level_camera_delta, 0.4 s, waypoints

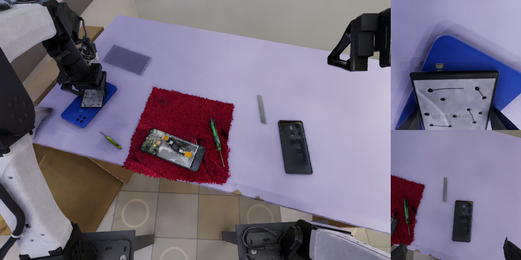R 262 239 235, -3 87 49, 100 0 5, 92. L -290 529 364, 0 100 -1, 100 0 2, 63. Camera 556, 2 91 42, 100 -2 0

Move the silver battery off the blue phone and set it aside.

R500500500 L500500500500500500494
